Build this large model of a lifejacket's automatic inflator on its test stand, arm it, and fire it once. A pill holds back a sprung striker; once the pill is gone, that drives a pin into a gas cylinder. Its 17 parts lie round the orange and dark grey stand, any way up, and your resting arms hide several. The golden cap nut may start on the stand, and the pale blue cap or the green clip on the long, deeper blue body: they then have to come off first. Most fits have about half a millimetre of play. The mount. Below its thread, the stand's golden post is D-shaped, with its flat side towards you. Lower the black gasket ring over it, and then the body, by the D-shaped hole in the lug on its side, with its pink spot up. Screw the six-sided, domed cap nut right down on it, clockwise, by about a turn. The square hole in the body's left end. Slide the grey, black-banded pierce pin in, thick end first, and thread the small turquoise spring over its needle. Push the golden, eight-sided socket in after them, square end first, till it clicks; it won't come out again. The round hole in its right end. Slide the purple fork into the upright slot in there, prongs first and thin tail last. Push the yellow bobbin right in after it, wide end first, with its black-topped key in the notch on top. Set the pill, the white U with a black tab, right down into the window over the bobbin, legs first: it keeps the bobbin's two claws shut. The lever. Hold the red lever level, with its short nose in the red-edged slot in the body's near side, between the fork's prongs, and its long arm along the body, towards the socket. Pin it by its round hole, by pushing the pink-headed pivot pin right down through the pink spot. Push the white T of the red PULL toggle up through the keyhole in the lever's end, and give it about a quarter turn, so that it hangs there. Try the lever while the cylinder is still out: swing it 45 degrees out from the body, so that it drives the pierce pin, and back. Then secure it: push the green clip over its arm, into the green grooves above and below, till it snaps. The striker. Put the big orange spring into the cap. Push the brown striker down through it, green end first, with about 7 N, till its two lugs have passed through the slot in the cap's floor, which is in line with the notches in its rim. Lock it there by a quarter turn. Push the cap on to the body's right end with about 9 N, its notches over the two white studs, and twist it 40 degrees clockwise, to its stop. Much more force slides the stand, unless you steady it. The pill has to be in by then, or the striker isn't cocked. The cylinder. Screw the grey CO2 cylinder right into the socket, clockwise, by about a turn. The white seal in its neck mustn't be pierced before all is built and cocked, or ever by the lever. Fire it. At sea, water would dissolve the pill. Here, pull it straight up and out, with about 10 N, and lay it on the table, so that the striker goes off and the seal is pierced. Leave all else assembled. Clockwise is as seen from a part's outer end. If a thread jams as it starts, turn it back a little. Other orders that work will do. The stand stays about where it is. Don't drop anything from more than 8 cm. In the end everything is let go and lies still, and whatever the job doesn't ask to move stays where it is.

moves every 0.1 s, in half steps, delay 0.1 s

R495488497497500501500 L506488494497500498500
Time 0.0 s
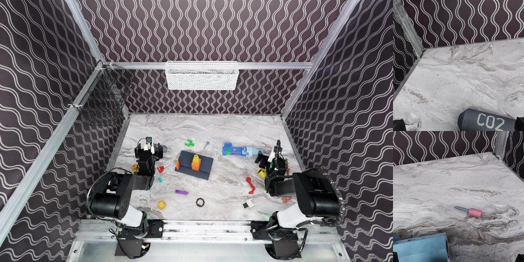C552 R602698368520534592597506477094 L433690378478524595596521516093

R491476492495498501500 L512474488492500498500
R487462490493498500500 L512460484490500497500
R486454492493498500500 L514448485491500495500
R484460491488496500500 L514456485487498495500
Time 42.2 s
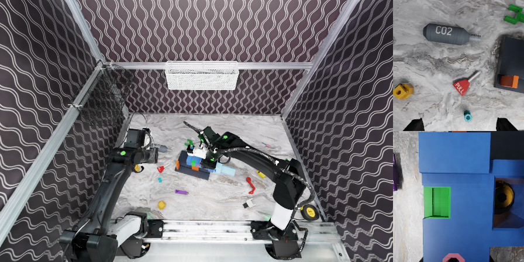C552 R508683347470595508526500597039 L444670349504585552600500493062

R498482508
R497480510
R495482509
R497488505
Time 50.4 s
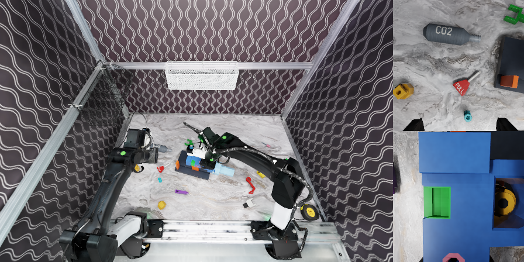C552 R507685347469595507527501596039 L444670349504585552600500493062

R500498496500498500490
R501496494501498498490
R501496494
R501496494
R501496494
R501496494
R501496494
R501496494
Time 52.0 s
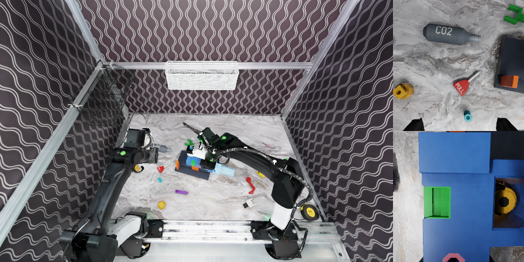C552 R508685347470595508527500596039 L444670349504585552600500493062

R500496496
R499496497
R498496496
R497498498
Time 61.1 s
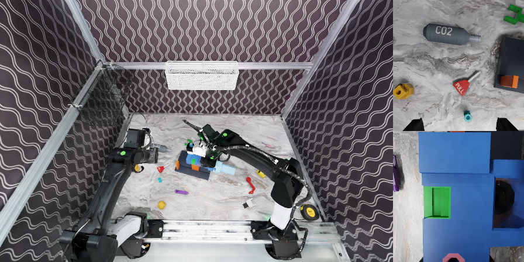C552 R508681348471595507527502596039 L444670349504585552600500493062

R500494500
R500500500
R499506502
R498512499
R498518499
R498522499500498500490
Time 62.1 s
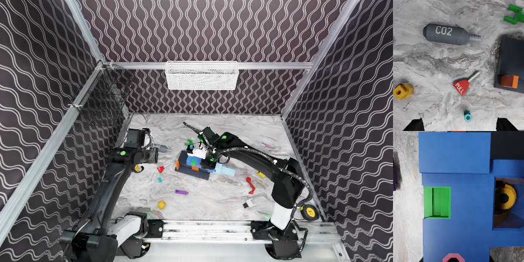C552 R508684347470595507527501596039 L444670349504585552600500493062

R497504501
R497504501
R498504499
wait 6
R497508501
R497514501
R497516501
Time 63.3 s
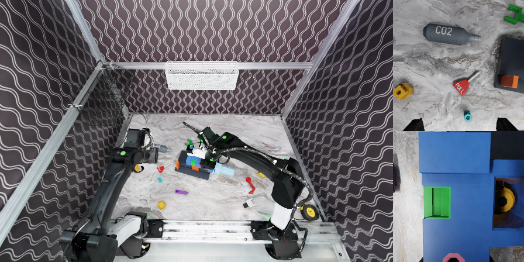C552 R508685347470595508527501596039 L444670349504585552600500493062

R497518501
R498518499
R497520501
R497526501
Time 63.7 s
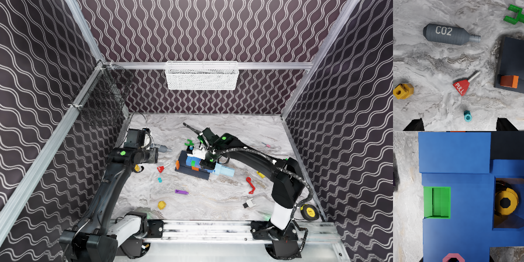C552 R508686347470595508527501596039 L444670349504585552600500493062

R500500500500500500490
hold
hold
hold
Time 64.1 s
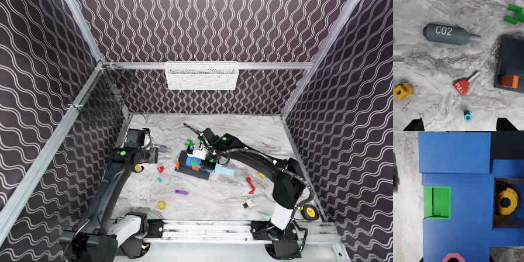C552 R508686347469595508527500596039 L444670349504585552600500493062

R501506503
R501512503
R501518505
R501518505
R501524505
R501530505
R501532505
R502538504
R500500500500500500490
hold
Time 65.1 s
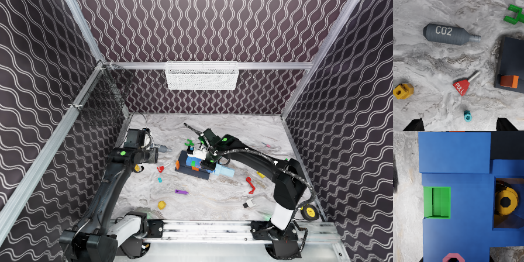C552 R508686347468594509527499596039 L444670349504585552600500493062

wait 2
R502498501
R505496503497500498490
R507492504496502495490
R506490506496502495490
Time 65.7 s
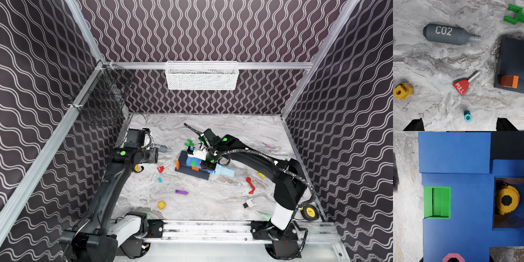C552 R508685347469595509526500596039 L444670349504585552600500493062

R503494506
R505502503
R506506501
R503506502
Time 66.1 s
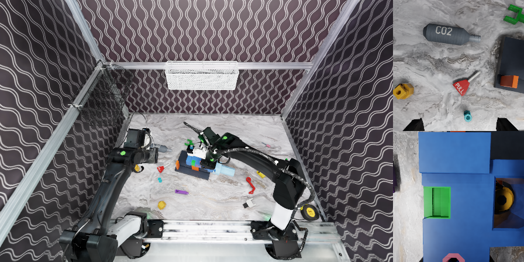C552 R508684347469595508526500596039 L444670349504585552600500493062

R502504504
R502504504
R502500504
R501498503
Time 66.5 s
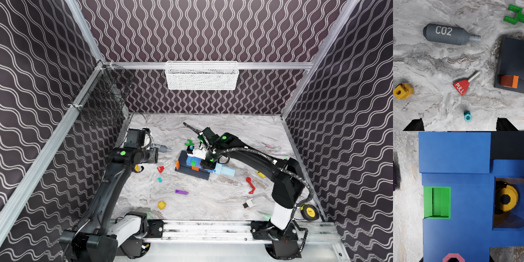C552 R508685347470595507526501596039 L444670349504585552600500493062

R501498503
hold
hold
hold
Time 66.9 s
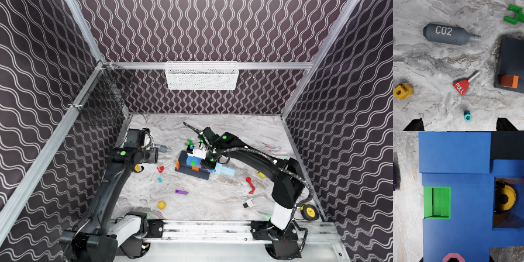C552 R508685347470595507527501596039 L444670349504585552600500493062

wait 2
R499506502
R498512503
R498514503
R498518503
R500520504
R500524504
R500530504
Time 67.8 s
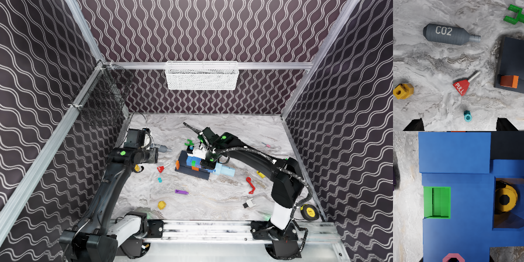C552 R508685347471595507526501596039 L444670349504585552600500493062

R500532504
R500534504
R501536505
R501532505
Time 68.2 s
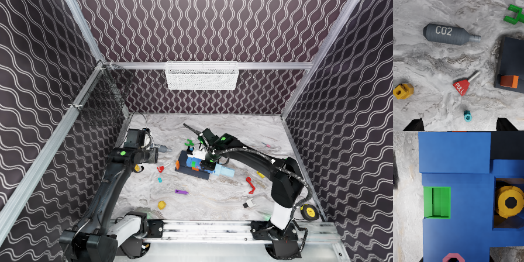C552 R508688347470595506526502597039 L444670349504585552600500493062

R500532504
R498530503
R498530503
R499528502
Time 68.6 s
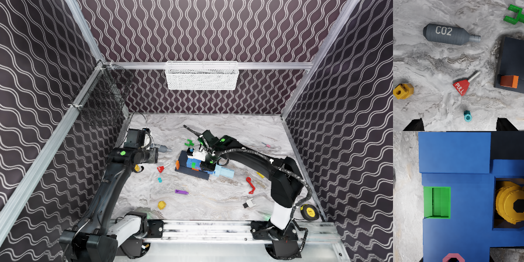C552 R508691347470595506526502597039 L444670349504585552600500493062

R500528500
R500524500
R499520502
R500514500
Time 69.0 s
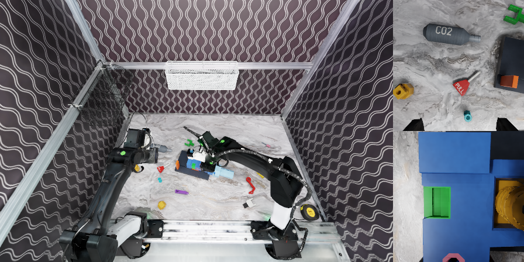C552 R508692347470595506526502597039 L444670349504585552600500493062

R500514500
R500514500
R502514501
R500512500
R500506500
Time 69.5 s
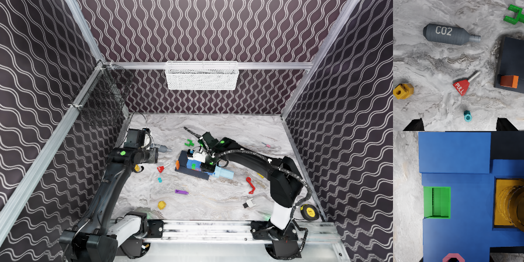C552 R508693347470595507526501597039 L444670349504585552600500493062

R500504500
R502504501
R500500500500500500490
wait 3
R500500500500500500516 L504518481488492497500
R500500500500500500516 L508536463478482494500
R515476497501500498517 L511548451468476491500
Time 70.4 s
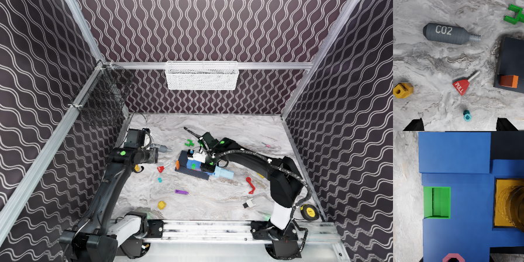C552 R508693348470595508526501597046 L445670348504586551600499495062

R536454486 L508558442464472490500
R545442482496500495500 L501558447466474491500
R565432476496500491500 L499558446465474493500
R580432470496498486500 L501556447466476494500
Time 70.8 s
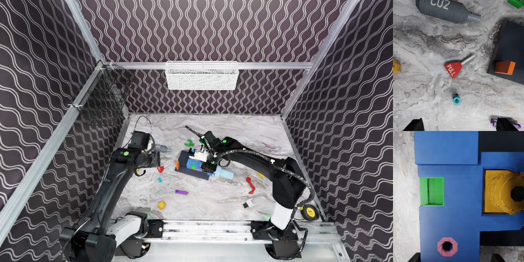C552 R511689348471595509528500596054 L447675342504592540599492507062

R591440463495498481500 L505556445465476493500
R573458466494496483500 L503546455473482495500
R577464464492496482500 L503546455471482494496
R585468462493496480500 L503546451469482493500
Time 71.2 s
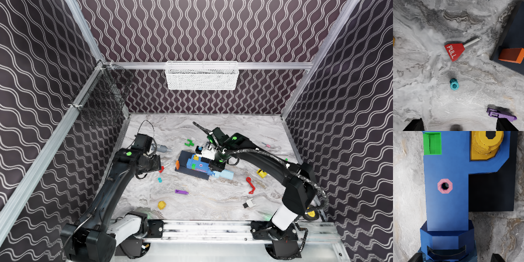C552 R521683345476597509529498596055 L448680337504595531598490517061

R600464457493496477500 L506554443465480493500
R581470462494496483500 L505546452470484496500
R586480456491494481505 L506544450470484496500
R594490451488494477505 L505544447468482495500
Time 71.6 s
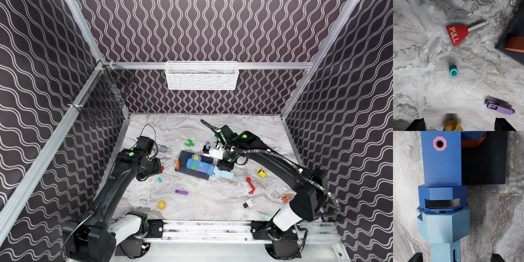C552 R530677343481598511529495595056 L449684333506597522596489526059

R608490447487496474500 L505550440465480493500
R584490452489496480500 L503544448468484495500
R585490450490494478500 L504542446468484495500
R590494449486494476500 L502542445466482494500
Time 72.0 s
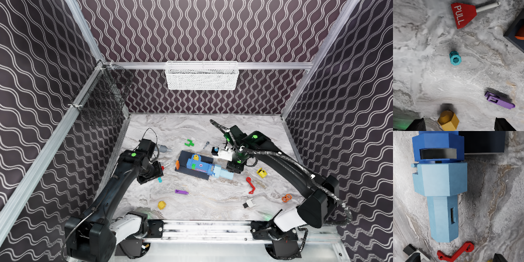C552 R541675341488599511530493595058 L450688328508599514594488533059

R607496444486496473500 L502548437462478494500
R584494452487496479500 L502540445468482495500
R584496447487494479500 L503538444468482495495
R589500448486492476500 L503540444466482494495
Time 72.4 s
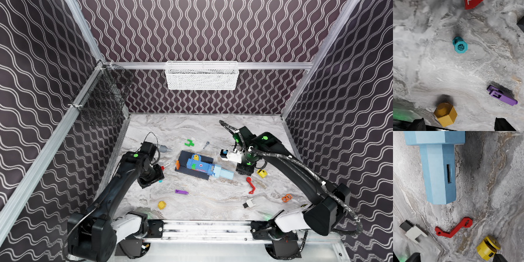C552 R552674337496599511530491595058 L451693324511599505590488542057

R603504442485494475500 L502546437462480494500
R583502449485494477500 L500538444467482497500
R573502450486494480500 L503536444466482494500
R565506452485492482500 L504534442466480494500
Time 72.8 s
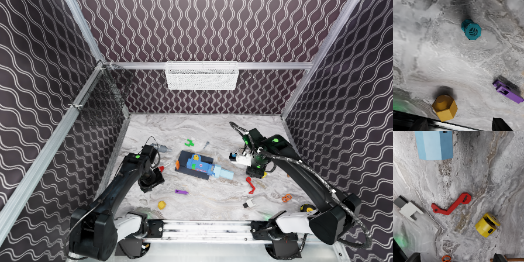C552 R563674334504599510530489595058 L452698319514599496586490549055

R568510452485494482500 L503538439465480493500
R557506455484494484500 L505534445468482495500
R539502461487494487500 L504528449470484496500
R526502464484494491500 L504526454473486495500
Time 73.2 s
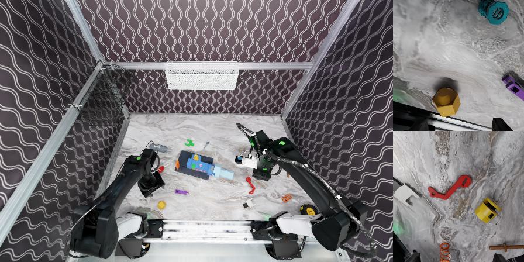C552 R570675332509599510529488595058 L453702315518598488582492557055

R520502466486494492500 L503524455474486496500
R518502466485494494500 L501524454474488496500
R516502465485496494500 L502522457474488496500
R516502465485496494500 L500520456474488496500
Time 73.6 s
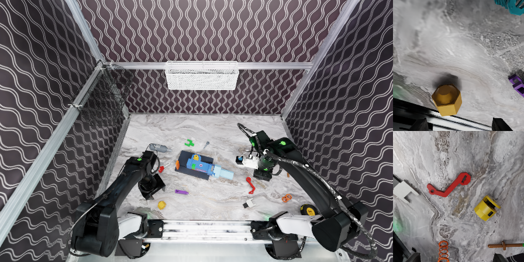C552 R571675332510599509528488595058 L453704312521596484579493561055

R514502469487496495500 L500520456476488497500
R511502477489498496500 L501516459478490498500
R506502485492498498500 L501512463479494500500
R502502492 L499508467481494501500
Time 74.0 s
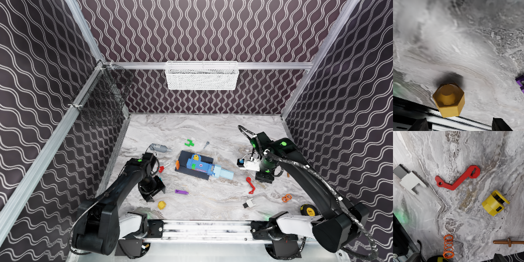C552 R572675329512599504526493596058 L454706311523596481577494563055

L499508467481496501500
L499508467481496501500
L499508467483496502500
L497506470484496500500
